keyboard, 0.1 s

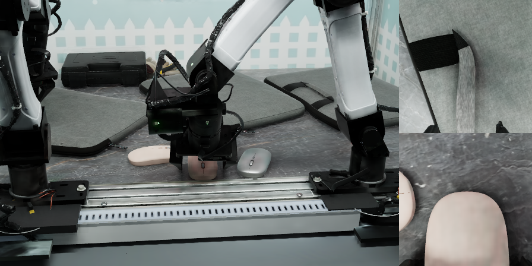R 6 488 959, -3 84 55, 100 2 2, 78. L -372 410 1094, -28 91 30, 75 1 67, 45. Camera 502, 0 40 91, 100 0 0

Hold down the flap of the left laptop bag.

R> a1 r12 s3 L> x1
